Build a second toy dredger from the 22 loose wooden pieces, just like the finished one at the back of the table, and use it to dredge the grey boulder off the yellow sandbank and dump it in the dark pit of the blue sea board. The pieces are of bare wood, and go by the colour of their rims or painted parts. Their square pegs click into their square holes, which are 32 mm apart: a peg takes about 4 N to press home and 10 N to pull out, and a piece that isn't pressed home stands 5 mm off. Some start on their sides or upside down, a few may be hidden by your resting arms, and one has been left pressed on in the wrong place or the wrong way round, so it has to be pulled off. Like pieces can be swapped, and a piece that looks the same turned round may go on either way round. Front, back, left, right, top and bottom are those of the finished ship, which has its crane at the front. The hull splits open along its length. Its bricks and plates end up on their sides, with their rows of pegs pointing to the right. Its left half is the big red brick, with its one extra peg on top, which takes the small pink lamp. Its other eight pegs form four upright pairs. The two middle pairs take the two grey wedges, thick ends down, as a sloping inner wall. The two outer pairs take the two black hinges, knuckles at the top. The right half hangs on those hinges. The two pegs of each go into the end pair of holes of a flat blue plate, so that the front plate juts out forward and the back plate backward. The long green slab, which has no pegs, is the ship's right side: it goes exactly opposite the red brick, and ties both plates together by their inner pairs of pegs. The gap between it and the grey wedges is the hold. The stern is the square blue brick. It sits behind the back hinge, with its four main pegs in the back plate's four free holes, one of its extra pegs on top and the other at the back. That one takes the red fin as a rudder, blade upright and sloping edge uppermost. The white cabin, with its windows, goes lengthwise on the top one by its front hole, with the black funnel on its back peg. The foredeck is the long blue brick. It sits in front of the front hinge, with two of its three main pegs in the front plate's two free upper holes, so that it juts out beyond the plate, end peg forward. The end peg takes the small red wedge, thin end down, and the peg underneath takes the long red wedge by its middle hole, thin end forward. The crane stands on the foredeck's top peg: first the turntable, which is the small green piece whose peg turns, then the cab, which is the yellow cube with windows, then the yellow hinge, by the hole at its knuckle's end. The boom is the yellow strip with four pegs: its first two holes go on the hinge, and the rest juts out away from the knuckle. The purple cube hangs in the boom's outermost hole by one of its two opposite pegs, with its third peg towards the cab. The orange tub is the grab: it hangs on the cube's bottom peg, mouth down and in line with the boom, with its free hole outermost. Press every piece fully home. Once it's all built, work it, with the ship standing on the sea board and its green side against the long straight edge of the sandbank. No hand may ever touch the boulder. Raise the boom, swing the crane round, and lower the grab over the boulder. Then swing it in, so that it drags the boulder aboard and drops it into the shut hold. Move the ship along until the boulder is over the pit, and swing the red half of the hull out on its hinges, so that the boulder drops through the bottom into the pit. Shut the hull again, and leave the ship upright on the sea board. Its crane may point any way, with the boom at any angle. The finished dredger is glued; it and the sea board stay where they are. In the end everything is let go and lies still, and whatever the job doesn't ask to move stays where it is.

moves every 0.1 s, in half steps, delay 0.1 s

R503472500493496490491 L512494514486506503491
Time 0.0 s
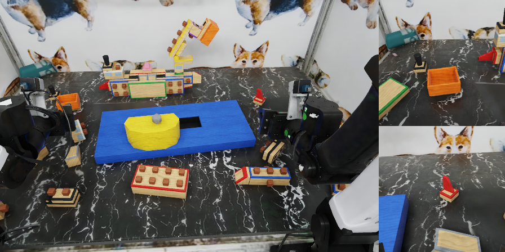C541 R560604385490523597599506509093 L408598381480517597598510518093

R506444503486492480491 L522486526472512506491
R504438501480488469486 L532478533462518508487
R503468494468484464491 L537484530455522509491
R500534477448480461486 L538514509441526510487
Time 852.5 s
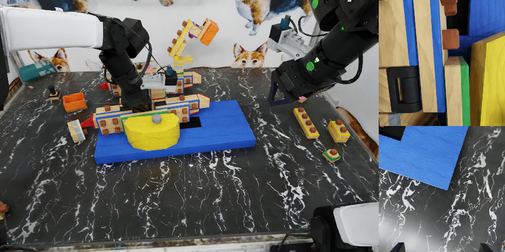C541 R548575358479589541589500546059 L473606385529595514517509402000

L508504449480502500500
L508504449480502500500
L506504448480502500500
L508504449480502500500
L509504448480502500500
L504502465480498500500
L501502482480494500500
L499500499479490499500
L497506517480486500500
L496498521483488500500
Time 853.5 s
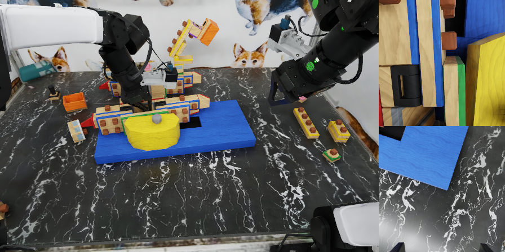C541 R548575358479589541589500546059 L474604384529595509519504402000

L496484521490492502500
L498472534496494501500
L501468548499494501500
L503488572497494500500
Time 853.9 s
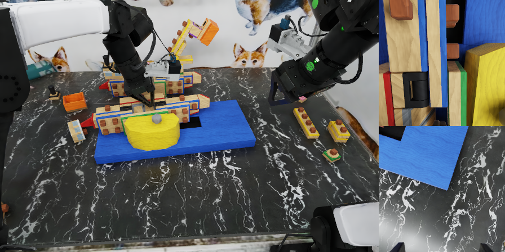C541 R548575358479589541589500546059 L476597387530595507520501402000

L499508585494494503500
L493522568493494504500
L479556530482496510500
L467582491468496516500
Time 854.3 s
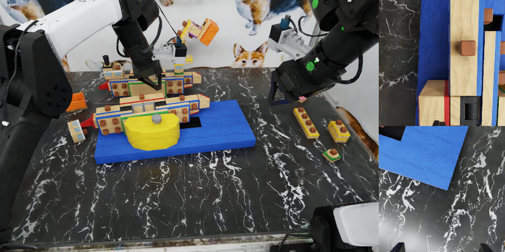C541 R548575358479589541589500546059 L478597399530595507522501402000

L470576488472498515500
L472570492478498512500
L467560485478498512500
L466574481475498515500
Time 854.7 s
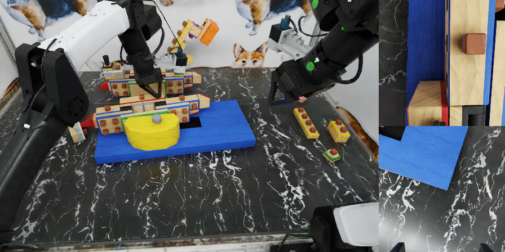C541 R548575358479589541589500546059 L478602398528596501522495403000

L463588478471498516500
L461598477468498519500
L460606475466498520500
L459614474465498525500
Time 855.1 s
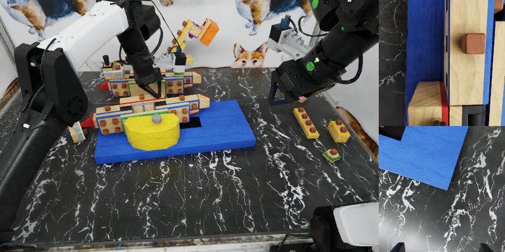C541 R548575358479589541589500546059 L478602398530595500522493403000

L458618471464498523500
L457624470464498526500
L457626470464498526500
L456630471462500528500
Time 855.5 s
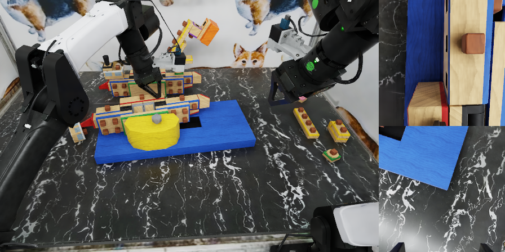C541 R548575358479589541589500546059 L478602398532595499522492403000

L456634474464500529500
L454636473462498530500
L454636473462500530500
L454636473464500529500
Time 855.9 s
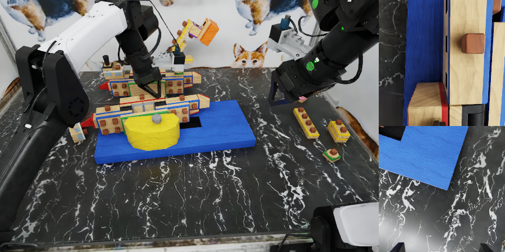C541 R548575358479589541589500546059 L478602398532595499522491403000

L454636473464500529500
L456636471465500530500
L456636471464500532500
L456634474465500530500
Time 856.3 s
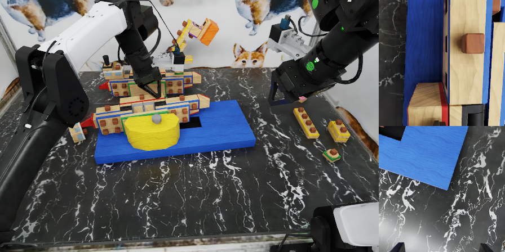C541 R548575358479589541589500546059 L478602398533594498522491403000

L453636474464498532500
L454636473464498532500
L453636474464498532500
L453636474464498532500
